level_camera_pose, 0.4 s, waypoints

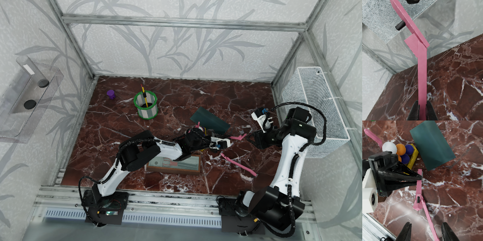R 296 745 365, -41 82 40, 87 23 43, 32. L 222 843 413, 96 8 25, 16 60 -79, 8. Camera 972, 0 86 51, 100 0 0
R574686341459582540587523543032 L556711353596508525516560421008

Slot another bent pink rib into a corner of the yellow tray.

R572685340455581538586527544032 L555712353596509526516560421000
